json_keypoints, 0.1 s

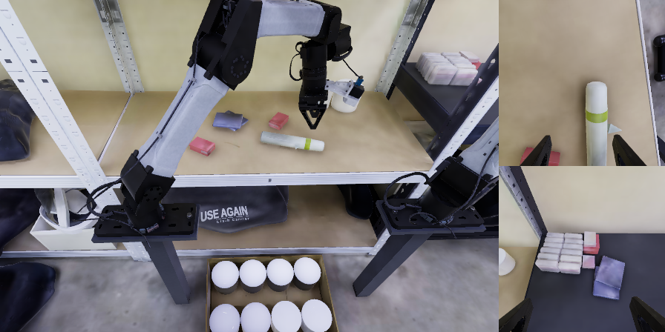R 274 -580 792, 84 0 -55, 1 -100 1, 95. L 259 -87 560, -13 -16 -98, -95 30 8, 60. Camera -316 121 974, 70 -5 -72, -4 -100 2
{"right": {"points": [173.8, -580.5, 857.2, 274.0, -523.0, 791.4, 274.7, -637.6, 792.0]}, "left": {"points": [274.7, -68.2, 677.8, 220.7, -75.5, 563.5, 297.2, -99.4, 557.2]}}

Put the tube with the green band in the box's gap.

{"left": {"points": [263.7, -30.8, 680.7, 219.8, -15.0, 563.2, 296.0, -37.6, 558.6]}}
